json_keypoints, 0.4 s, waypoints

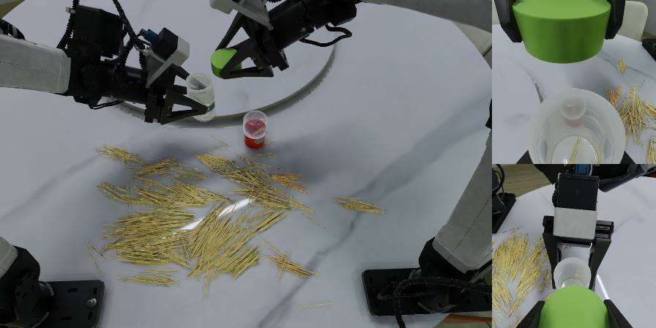R 323 9 214, -10 84 -53, 99 12 1, 48. L 315 56 137, 1 -95 -32, -100 -2 2, 46. Camera -86 2 561, 53 -4 -85, -4 -100 3
{"right": {"points": [335.1, -92.6, 276.8, 289.4, 4.5, 213.3, 356.9, 12.8, 213.7]}, "left": {"points": [313.7, 169.5, 174.9, 282.2, 55.0, 137.6, 348.3, 56.4, 136.3]}}

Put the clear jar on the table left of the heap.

{"right": {"points": [348.6, -101.7, 266.9, 321.7, 2.1, 205.9, 378.7, 1.4, 206.3]}, "left": {"points": [287.5, 232.9, 159.9, 285.1, 115.7, 122.1, 339.3, 128.2, 121.0]}}
